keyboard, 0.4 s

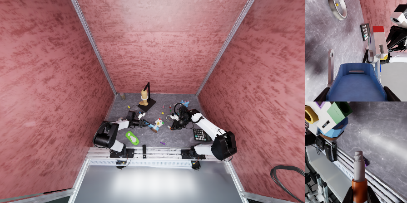R 182 724 297, -62 76 -19, 74 65 20, 17. L -36 765 355, 96 28 -2, 27 -93 -27, 68. Camera 873, 1 77 64, 100 -1 0

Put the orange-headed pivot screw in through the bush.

R> a25 r22 w13 k15 e8 x17 L> x41
